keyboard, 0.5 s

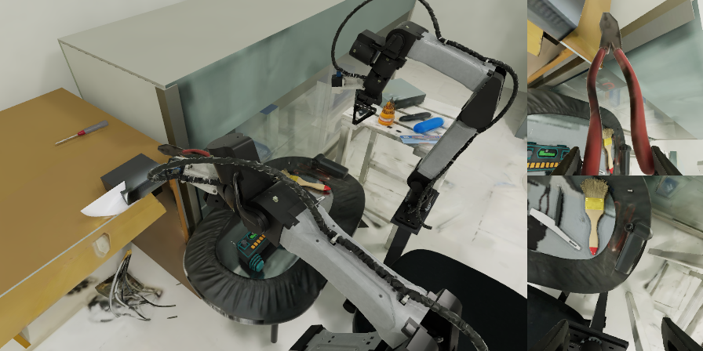R 275 524 845, -28 96 7, 25 0 97, 72. L -92 442 499, -38 40 83, 32 -79 53, 53. Camera 795, 0 67 74, 100 0 0

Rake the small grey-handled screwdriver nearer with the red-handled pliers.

L> a54 r17 w18 i7 q10 l6 x42
